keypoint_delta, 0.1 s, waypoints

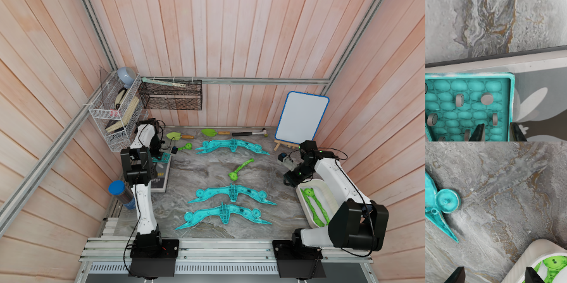R 375 742 394, -11 98 16, 82 0 57, 50. L -289 808 569, 3 100 -3, -11 -2 -99, 21. Camera 886, 1 76 65, 100 -1 0

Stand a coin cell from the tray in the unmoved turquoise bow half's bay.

R500500499497500499503500505 L500507500500501498501500508
